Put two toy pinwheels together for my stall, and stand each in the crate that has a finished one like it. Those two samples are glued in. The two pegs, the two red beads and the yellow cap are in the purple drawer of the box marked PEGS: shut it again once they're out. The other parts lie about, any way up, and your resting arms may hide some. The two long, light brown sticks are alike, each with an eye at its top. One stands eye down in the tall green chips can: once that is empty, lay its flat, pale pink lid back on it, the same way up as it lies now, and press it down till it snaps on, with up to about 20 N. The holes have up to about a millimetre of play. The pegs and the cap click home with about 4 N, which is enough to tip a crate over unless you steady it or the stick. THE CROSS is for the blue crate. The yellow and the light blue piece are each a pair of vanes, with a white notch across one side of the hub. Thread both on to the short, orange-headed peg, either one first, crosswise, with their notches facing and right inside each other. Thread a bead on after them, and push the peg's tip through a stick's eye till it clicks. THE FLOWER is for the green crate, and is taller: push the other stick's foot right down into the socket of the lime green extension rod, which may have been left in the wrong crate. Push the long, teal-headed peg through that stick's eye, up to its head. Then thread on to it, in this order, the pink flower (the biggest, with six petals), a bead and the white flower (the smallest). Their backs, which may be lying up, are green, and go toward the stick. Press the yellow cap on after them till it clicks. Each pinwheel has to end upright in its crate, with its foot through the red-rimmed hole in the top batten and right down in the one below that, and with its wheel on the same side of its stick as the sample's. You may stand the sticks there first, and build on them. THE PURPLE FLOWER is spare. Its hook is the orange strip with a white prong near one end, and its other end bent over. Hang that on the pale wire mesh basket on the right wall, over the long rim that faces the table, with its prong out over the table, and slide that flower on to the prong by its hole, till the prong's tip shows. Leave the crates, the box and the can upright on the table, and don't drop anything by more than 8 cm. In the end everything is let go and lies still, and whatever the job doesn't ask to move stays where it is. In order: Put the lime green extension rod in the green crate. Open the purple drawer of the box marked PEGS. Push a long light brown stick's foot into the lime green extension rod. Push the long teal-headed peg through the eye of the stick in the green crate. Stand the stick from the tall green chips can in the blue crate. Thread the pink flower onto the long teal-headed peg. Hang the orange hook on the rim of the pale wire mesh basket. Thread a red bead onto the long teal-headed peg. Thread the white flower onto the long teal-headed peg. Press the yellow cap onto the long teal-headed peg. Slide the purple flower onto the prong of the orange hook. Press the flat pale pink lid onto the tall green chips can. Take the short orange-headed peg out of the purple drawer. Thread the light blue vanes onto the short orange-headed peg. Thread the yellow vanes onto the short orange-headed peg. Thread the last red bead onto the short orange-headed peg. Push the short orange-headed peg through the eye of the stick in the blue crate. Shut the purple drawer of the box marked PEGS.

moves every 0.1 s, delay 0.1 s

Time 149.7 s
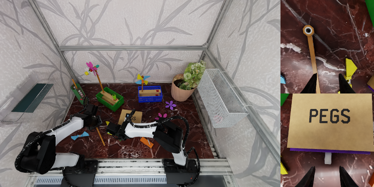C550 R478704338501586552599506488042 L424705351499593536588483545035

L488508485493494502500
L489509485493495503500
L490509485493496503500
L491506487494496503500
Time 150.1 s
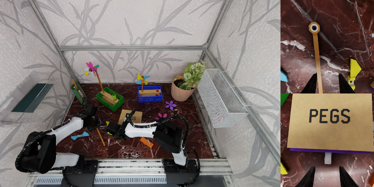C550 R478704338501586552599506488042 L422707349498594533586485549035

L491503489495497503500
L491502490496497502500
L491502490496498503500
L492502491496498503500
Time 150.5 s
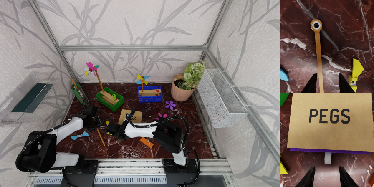C550 R478704338501586552599506488042 L422708349498595532585485550035

L493501491496498503500
L493501493497498502500
L495500495498499502500
L497499498
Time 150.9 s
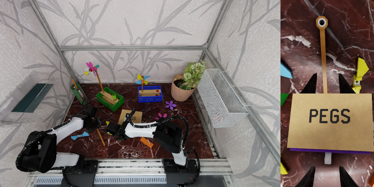C550 R478704338501586552599506488042 L420708347495596529585488552035

hold
hold
L501498502
L501498502
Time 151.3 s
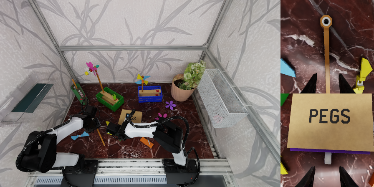C550 R478704338501586552599506488042 L420708346494596528585490552035

L501498502
L501498502
L501499502
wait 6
R500506502499501499500 L501507502497500500500
R500510504499501497500 L501512502493500501500
R500514505498501497500 L500516502491500501500
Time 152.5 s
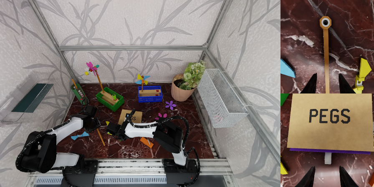C550 R478704338501586552599506488042 L420710346494596527585491552035

R499515505498501496500 L500514503492500501500
R499514506498502497500 L500511502494499501500
R497512506 L500509502495499501500
R496510506499501499500 L499509502495499500500
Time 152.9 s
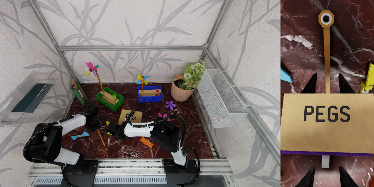C550 R479708339504586550599503486042 L420713347493598520585496553035

R496510507499502498500 L499509502495499500500
R496511507 L499510502495498500500
R496511507 L499509501495498500500
R497509505 L499507501497498500500
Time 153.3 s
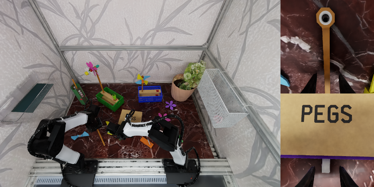C550 R479710340506586550599501485042 L420716347492598516585499553035

R497507504 L499504500
R496506503 L498503499
R496505503 L498503499
R496506503 L498504498
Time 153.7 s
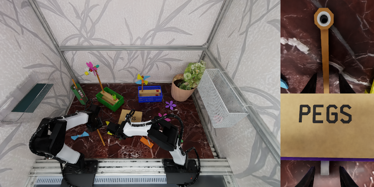C550 R479710340507587550599501485042 L420716348492598516585498553035

R496506503 L499503498
R497504503 L499503498
R497501502 L499503498
R498499502 L499503498
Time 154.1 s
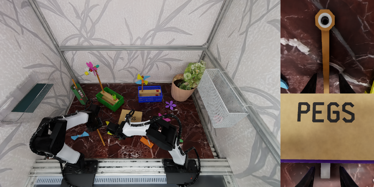C550 R478712341507587549599500485042 L420716348492598515584499554035

R498499501 L500503497
L500503497
L500503497
L500503497
R501501499499500499460 L500503497498500500465
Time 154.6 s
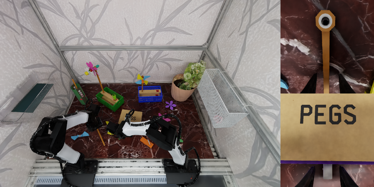C550 R478711342507586550599501484042 L420716348492599515584499554035

R500501499499500499460 L500503497498500500465
R501501499500500499480 L501503498499501499485
R500501499500500500487 L501503496499501500492
R500501499500500500487 L501503496499501500492
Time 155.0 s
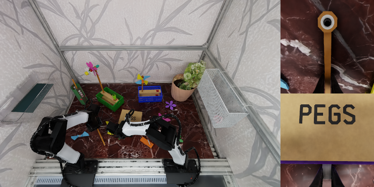C550 R478711341508587549599500484014 L419716349491598515584499555009

R500501499500500500487 L501503496499501500492
R498501488 L501493497504501499492
R496501477 L501483497509501498492
R496501469 L501473498514501497492
R495501461 L501464503517501497492
R495501459 L502459508520501496492
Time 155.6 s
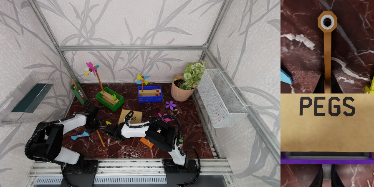C550 R477711336508586550599500483014 L419712347493597524584492554009

R496501459 L502461506519500496492
R498501471 L501473502513501497492
R498501474 L501483502507500499492
R498501476 L500492502503500500492
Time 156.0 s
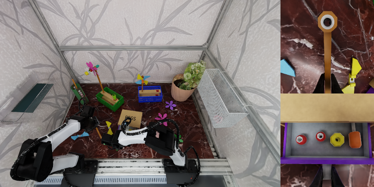C550 R475711326508586550599500483014 L420703348497592538583482552009

R498500475 L500495501
R498500480 L500495501
R498500483 L500495501
R498500486 L500495501
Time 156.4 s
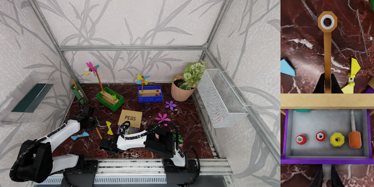C550 R475711321508586550599500484014 L420703348497593538583482552009

R497500485 L500495501
R497500485 L500495502
R497500485 L500496502
R497500486 L500498501
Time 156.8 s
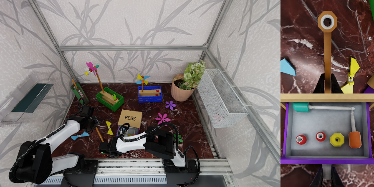C550 R474711318508586550599500484014 L420702348497592539583481552009

R498500487 L500498501
R498500490 L500498501
R498500493
R499500494
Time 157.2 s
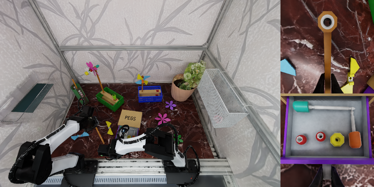C550 R474711316508586550599500484014 L419702348496592539583481552009

R499500495
R499500495
R499500495
R499500495
R499500497
hold
